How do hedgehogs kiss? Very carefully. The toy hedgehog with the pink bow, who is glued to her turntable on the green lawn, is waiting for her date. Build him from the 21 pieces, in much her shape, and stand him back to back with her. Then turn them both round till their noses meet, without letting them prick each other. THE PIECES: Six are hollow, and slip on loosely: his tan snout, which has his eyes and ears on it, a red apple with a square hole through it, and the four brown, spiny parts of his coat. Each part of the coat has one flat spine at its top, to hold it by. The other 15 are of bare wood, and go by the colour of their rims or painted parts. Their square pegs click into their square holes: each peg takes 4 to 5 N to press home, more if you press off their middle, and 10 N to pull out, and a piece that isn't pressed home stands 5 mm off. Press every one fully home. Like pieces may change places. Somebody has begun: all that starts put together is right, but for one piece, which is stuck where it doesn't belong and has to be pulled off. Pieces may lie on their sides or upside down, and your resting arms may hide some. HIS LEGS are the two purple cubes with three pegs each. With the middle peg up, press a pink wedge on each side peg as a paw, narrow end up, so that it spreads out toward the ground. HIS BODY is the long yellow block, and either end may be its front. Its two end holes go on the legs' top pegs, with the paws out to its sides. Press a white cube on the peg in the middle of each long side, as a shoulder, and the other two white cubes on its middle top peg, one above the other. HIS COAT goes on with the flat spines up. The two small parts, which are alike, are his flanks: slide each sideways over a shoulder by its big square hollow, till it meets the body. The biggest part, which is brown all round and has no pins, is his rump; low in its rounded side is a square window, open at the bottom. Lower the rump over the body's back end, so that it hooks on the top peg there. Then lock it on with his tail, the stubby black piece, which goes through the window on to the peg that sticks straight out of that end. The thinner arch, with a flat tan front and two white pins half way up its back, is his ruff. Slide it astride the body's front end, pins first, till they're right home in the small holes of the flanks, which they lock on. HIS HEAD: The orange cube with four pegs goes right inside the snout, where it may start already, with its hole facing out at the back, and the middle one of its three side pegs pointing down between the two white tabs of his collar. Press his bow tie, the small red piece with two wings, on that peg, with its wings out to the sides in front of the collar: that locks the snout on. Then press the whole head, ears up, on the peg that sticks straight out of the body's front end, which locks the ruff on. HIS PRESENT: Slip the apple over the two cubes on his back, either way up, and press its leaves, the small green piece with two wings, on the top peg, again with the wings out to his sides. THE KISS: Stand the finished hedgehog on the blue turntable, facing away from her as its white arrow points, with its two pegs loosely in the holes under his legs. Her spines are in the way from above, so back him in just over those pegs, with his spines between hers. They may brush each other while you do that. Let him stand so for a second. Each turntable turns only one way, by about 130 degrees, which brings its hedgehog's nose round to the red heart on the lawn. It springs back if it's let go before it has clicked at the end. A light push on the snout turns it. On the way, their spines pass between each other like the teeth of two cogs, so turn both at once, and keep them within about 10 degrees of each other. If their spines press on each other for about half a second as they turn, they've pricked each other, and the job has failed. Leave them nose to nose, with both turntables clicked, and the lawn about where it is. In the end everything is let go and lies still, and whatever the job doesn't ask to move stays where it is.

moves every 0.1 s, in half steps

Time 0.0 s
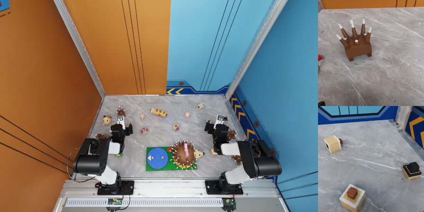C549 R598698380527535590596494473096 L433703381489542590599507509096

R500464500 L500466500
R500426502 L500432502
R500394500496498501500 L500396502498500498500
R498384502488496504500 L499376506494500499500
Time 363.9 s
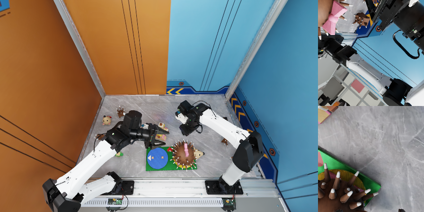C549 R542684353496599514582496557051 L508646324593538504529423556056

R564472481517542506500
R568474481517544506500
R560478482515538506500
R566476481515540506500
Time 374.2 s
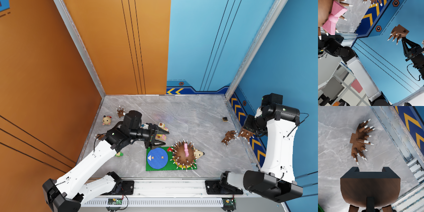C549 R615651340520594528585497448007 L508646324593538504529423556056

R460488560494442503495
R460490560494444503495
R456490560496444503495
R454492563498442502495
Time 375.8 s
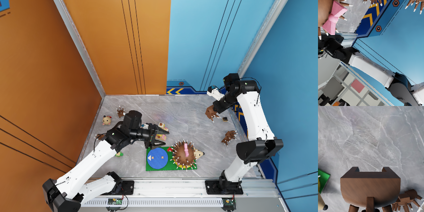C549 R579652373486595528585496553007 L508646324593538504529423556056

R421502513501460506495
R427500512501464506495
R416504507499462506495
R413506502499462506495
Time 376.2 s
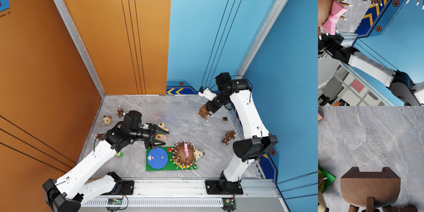C549 R568652374481595526574496568007 L508646324593538504529423556056

R417504499499466506495
R410506494499464506495
R410508492499464506495
R412510492499464506495
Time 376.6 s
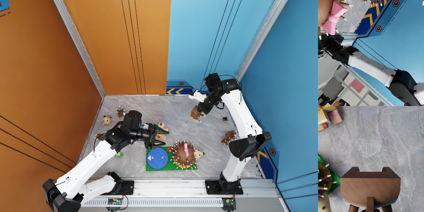C549 R555653373476595522560496580007 L508646324593538504529423556056

R408516492499464508495
R408520494499464508495
R406526493499464508495
R408542490497466506495
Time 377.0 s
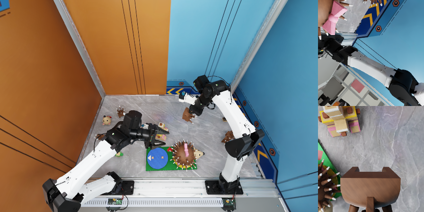C549 R542656371471594518544496590007 L508646324593538504529423556056

R412554490497470506495
R416564489495472507495
R437548496497480506495
R450554503497484506495
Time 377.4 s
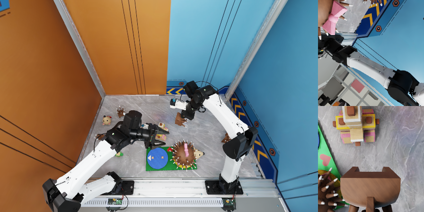C549 R532664369469594514532497595007 L508646324593538504529423556056

R458568504497488506495
R459586497497490505495
R461560497499492506495
R467552498501494508495
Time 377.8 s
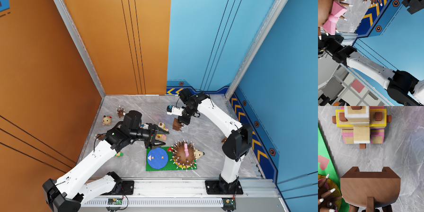C549 R529677368470595509528500596007 L508646324593538504529423556056

R476552501503498510495
R483572492501498508495
R483548492501498508495
R479532493506498511495
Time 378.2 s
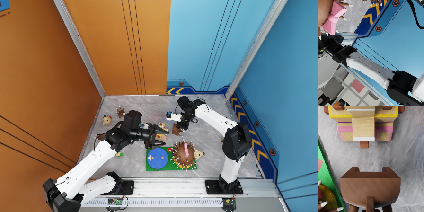C549 R529690366472596506527502596007 L508646324593538504529423556056

R479522495508498513495
R484530486504500512495
R482528488501500510495
R481516493502500512495
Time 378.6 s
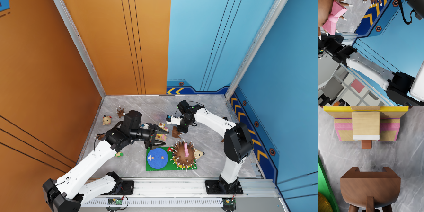C549 R529697364471595508527500596007 L508646324593538504529423556056

R471500498502500512495
R467492498501500510495
R464488499501500510495
R464490499499500508495
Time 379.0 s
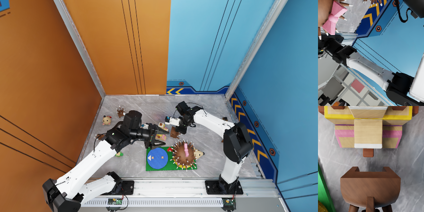C549 R527698364469594510526499597007 L508646324593538504529423556056

R466492501497502508495
R478494503497504505495
R486498504497504505495
R490502501
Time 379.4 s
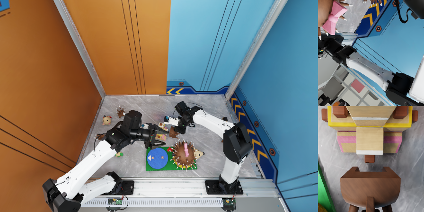C549 R525698364468594510526498597007 L508646324593538504529423556056

R490502501
R490502499
R490502499494502503495
R490502499
R490502499
R490502499
R490502499
R492502499
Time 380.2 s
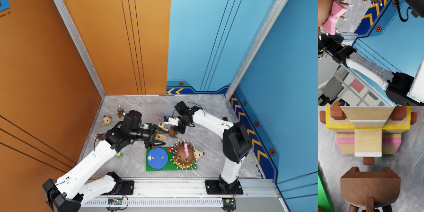C549 R525698365468594510526498596007 L508646324593538504529423556056

R494500497
R495500495
R497498496
R497500496
R497500496
R497500496
R497500496
R497500496
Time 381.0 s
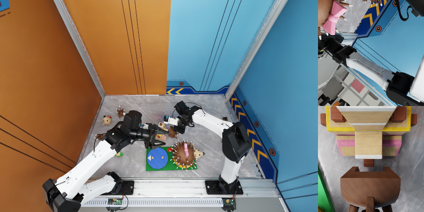C549 R524698365467594510527500596007 L508646324593538504529423556056

R497498496
hold
hold
hold
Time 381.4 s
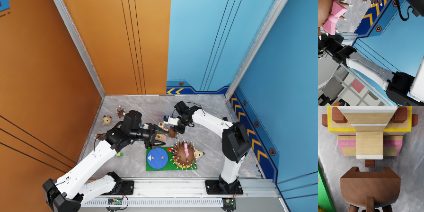C549 R524698365467594509527500596007 L508646324593538504529423556056

hold
R494500501
R488500502
R482500502
R488500502
R494500501
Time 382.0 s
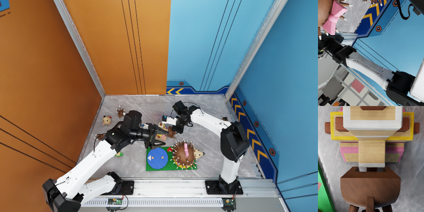C549 R521698365466594509526501596007 L508646324593538504529423556056

hold
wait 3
R499502504
R495502505
R491502507
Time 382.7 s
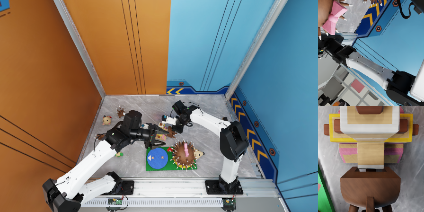C549 R521698365466594508527501596007 L508646324593538504529423556056

R487500506
R486500504
R492500503
hold
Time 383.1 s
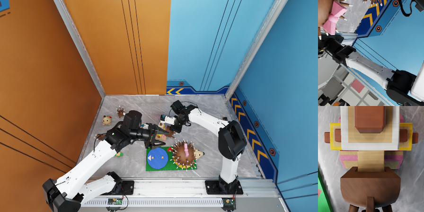C549 R519698366466594508526501596007 L508646324593538504529423556056

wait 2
R496504503
R492508503
R488510504
R492508503
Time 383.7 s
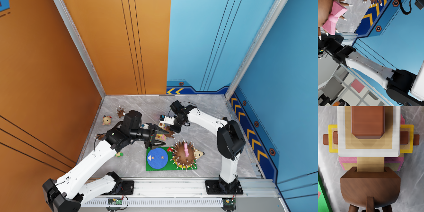C549 R518699366466594508527501596007 L508646324593538504529423556056

R494504503
R496502503
R496502503
R496502503
R496500503
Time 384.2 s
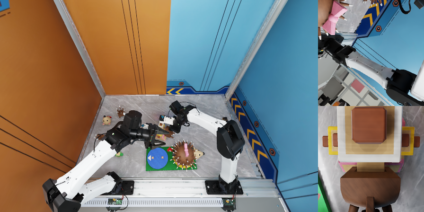C549 R517699366467594508527501596007 L508646324593538504529423556056

hold
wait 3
R494500503
R489500506
R485500506
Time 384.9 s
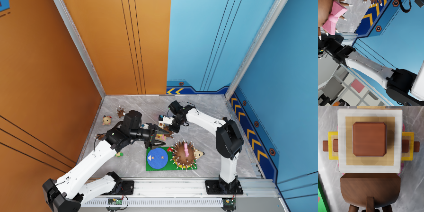C549 R516699367466594509526501596007 L508646324593538504529423556056

R486500504
R489500506
R489500506
R494500503
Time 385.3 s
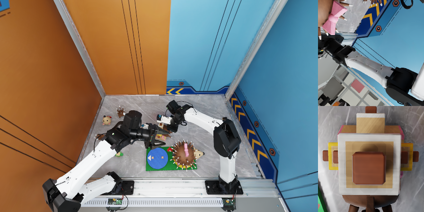C549 R513699368466594509526501596007 L508646324593538504529423556056

hold
hold
hold
R500500500500500500525
R500500500500500500525
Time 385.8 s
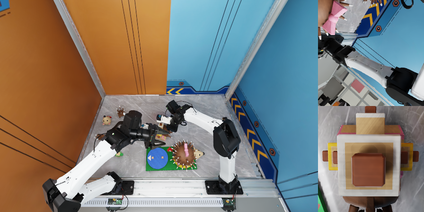C549 R513699368467594509527501596021 L508646324593538504529423556056

R500500500500500500518
hold
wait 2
R506484501 L481514521503498510500
R514470502 L461528540507498519500
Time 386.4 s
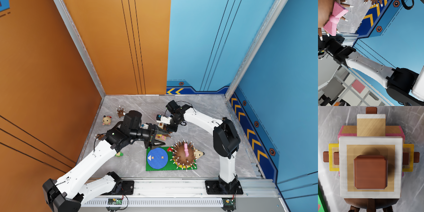C549 R513699368467594509526501596030 L507647326592539505530423556056

R520460499 L446536552509498525500
R521454493 L440540550512502529500
R527450490 L439544541510506531500
R527442490 L437546539510508531500
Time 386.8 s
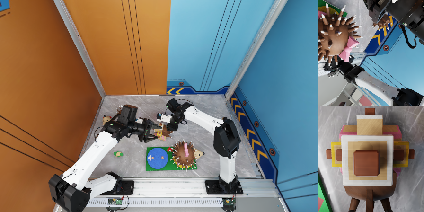C549 R514696368468594508527502596030 L498653336585551511539425553056

R523446491 L453536523507510525500
R519454491 L451538523507508525505
R515462492 L447538529510506529505
R513470494 L436544547512502533500
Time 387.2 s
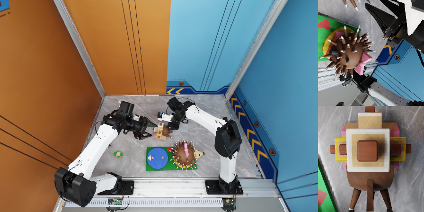C549 R515693367468594507527502596030 L490658342579560512548428550060

R511470494 L450536535510502527500
R512470496505498503500 L448540533508504529500
R510470497505498503500 L445538538508504531500
R510470497505498503500 L432544552511502533500
